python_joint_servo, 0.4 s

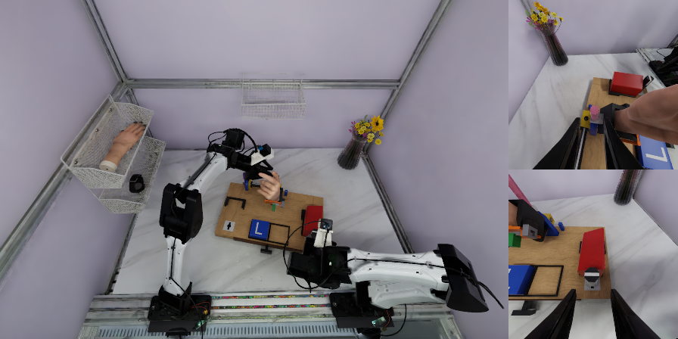R joints 76 69 43 -60 55 87, 177 -161 139, 79 -18 -59, -22 -98 0, 44. L joints -20 122 109 -44 58 53, 420 -7 212, -2 -90 -44, -100 4 -2, 32. Camera -119 71 883, 63 -2 -77, -2 -100 1
right.servo_j([1.318, 1.205, 0.746, -1.051, 0.951, 1.510])
right.gripper.move(0.044)
left.servo_j([-0.356, 2.128, 1.905, -0.760, 1.004, 0.927])
left.gripper.move(0.032)

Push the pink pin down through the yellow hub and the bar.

left.servo_j([-0.394, 2.149, 1.844, -0.638, 0.981, 0.855])
left.gripper.move(0.028)
